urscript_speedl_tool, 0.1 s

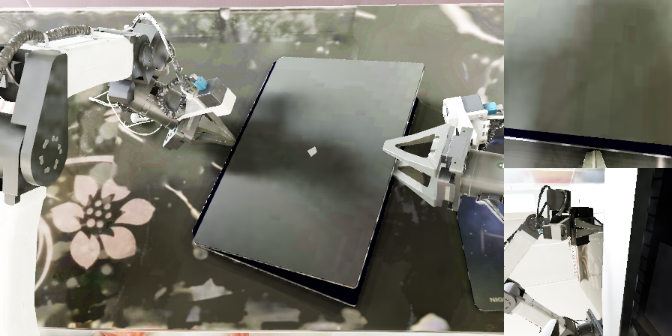R 171 573 305, -88 28 39, 26 96 -11, 47. L -59 678 399, 83 51 -24, -27 -2 -96, 0. Camera 691, -3 89 45, 100 3 0

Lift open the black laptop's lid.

speedl(in_tool([0.019, 0.023, -0.010, -0.08, 0.09, 0.02]), a=5) # right
rq_move(127) # right
speedl(in_tool([0.000, 0.000, 0.000, 0.00, 0.00, 0.00]), a=5) # left
rq_move(255) # left
